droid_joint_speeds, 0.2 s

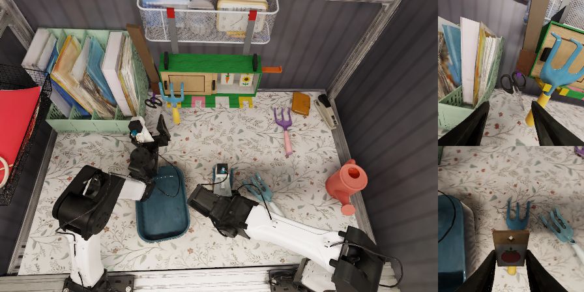R joints 58 90 61 -40 29 53, 247 -55 121, 57 2 -82, 0 -100 -2, 43. L joints -22 121 49 79 -23 -11, 503 170 158, 100 2 8, 0 -97 25, 69. Camera 12 -1 908, 46 -7 -89, -4 -100 5

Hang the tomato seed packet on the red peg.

[-0.27, -0.10, -0.17, 0.66, 0.11, -0.61, 1.00, -0.01, -0.02, -0.02, -0.02, -0.01, -0.02, 0.26]
